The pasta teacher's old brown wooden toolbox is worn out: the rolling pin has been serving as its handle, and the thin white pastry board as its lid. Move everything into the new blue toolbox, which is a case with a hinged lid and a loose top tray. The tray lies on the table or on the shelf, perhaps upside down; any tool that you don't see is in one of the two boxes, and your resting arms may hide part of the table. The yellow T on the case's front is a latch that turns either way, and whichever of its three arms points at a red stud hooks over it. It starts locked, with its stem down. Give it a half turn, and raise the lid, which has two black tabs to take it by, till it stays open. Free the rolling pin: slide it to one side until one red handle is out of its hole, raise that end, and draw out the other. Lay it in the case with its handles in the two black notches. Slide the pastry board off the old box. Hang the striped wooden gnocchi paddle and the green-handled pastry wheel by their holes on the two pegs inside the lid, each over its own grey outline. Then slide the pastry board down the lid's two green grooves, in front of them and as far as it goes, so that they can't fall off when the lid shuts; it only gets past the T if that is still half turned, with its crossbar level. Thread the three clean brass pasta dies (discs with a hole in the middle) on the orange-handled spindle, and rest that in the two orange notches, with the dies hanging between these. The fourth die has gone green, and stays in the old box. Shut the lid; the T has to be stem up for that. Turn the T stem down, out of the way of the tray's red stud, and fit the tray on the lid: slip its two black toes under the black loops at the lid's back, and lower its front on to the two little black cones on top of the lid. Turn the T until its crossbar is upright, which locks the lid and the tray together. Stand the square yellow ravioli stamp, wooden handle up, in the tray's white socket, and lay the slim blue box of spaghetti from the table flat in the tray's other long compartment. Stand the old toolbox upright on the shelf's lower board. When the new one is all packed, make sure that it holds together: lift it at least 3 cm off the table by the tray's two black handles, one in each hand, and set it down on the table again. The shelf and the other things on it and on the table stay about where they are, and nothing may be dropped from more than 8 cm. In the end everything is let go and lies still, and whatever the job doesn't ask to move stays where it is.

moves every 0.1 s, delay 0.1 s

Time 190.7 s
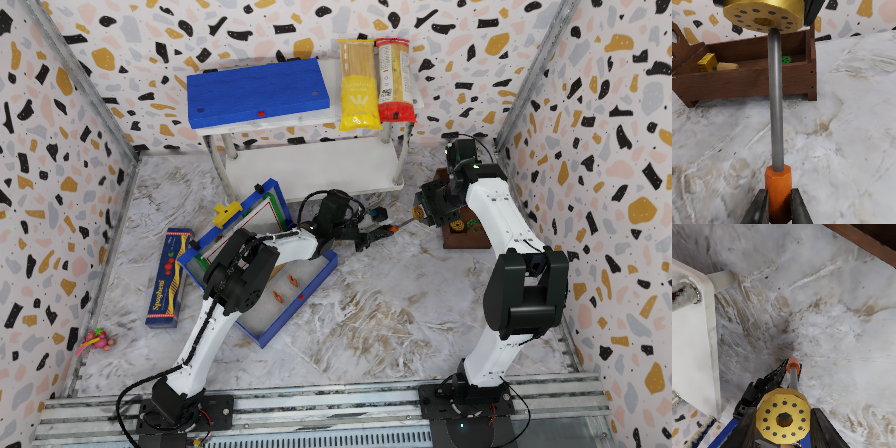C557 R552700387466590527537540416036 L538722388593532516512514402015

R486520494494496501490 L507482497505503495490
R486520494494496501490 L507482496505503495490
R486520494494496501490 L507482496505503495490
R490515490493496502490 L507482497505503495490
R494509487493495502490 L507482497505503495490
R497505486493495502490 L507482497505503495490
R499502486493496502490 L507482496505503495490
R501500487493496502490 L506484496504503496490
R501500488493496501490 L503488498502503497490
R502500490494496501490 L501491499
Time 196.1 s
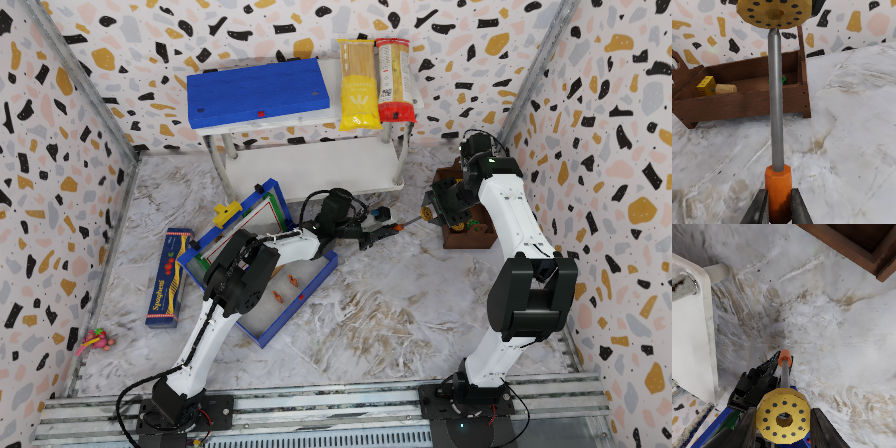C557 R556695383463590523538538416036 L541717387595527514509518402015

hold
hold
hold
hold
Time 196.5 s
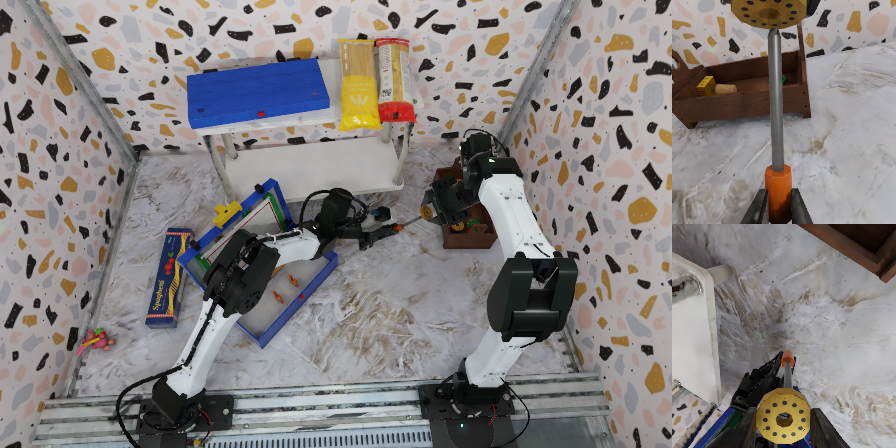C557 R555694384463590524538538416036 L541717387595527514509518402015

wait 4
R501500499498500499490
R502500499496500498490
R502500499497501498490
R503502499497501498490
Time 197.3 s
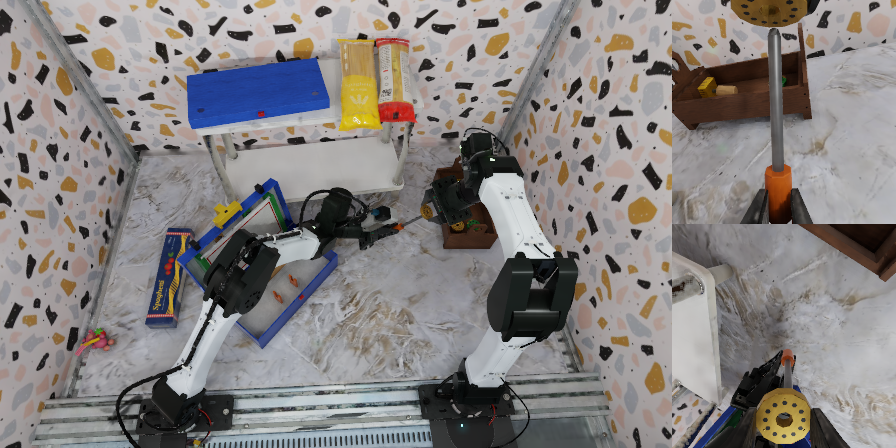C557 R555693384463590524538538416036 L541717387595527514509518402015

R503506497496501498490
R503506498496501498490
R503505498497501498490
R503504499498500498490
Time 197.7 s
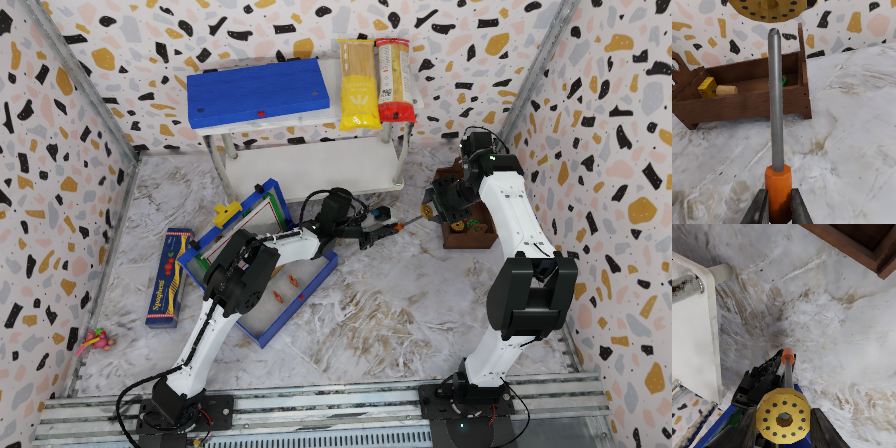C557 R555693384463590523537537415036 L541717387595527514509518402015

R503502500
R502501500
hold
hold
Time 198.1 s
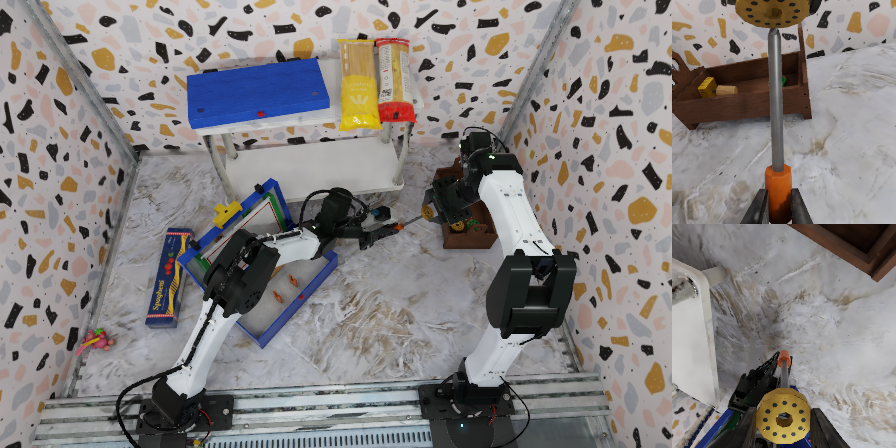C557 R556694384464591521537535414036 L541717387595527514509518402015

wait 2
R498503502
R496506504500500499490
R495509505
R493511506501501500490
R491512505
R491514503
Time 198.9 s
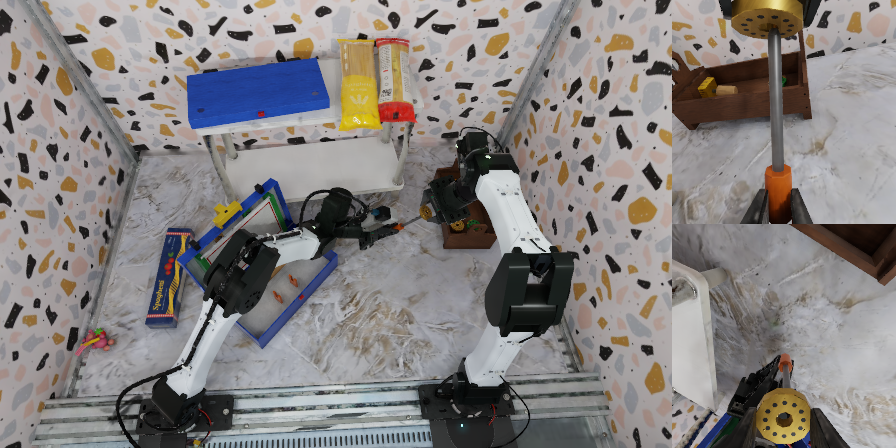C557 R555696385465591522538535414036 L541717387595527514509518402015

R490515502
R490515501 L500495500
R489516500 L501493500
R487517499 L503491499503501498490
